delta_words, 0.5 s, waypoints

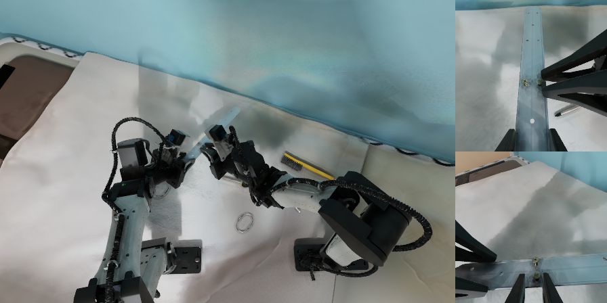R -66 748 302, -74 37 56, 65 18 74, 17. L -118 750 272, 55 62 56, 78 -13 -61, 31. Camera 867, 0 93 36, 100 1 0

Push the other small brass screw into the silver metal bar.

R left 12 up 20 away 10 ccw 2 tipright 6 close 1 L right 1 down 1 near 2 tipnear 1 tipright 1 close 31
